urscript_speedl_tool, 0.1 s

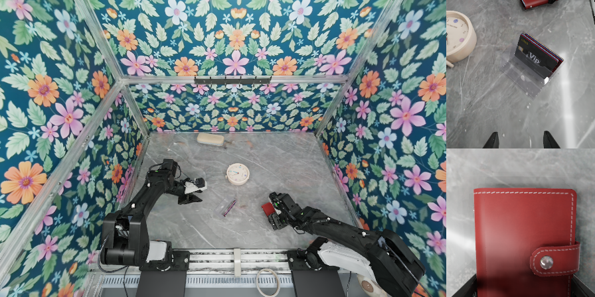R 254 892 285, -15 93 33, 91 0 41, 75. L -111 773 342, 71 70 4, 5 1 -100, 41. Camera 911, 0 78 62, 100 0 0

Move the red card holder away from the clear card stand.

speedl(in_tool([0.000, 0.000, 0.000, 0.00, 0.00, 0.00]), a=5) # right
rq_move(90) # right
speedl(in_tool([-0.001, 0.001, 0.005, 0.00, 0.00, 0.00]), a=5) # left
rq_move(147) # left
